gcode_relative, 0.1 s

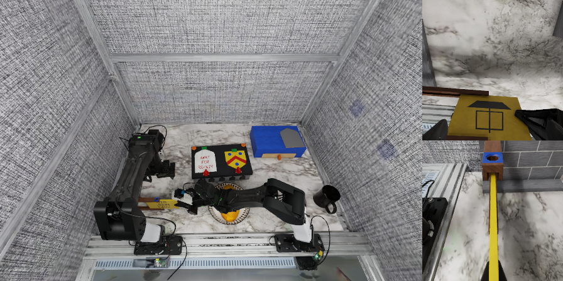R 144 226 102, 0 91 -42, 100 0 -1, 4. L 225 291 194, -3 -2 -100, 11 -99 1, 92. Camera -133 81 889, 63 -1 -77, -1 -100 0

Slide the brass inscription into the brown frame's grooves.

T1 G91 G1 X-0.2 Y7.5 Z-0.3 A0.0 B0.0 C0.0 S0.0
T2 G91 G1 X0.0 Y0.0 Z0.0 A0.0 B0.0 C0.0 S93.4
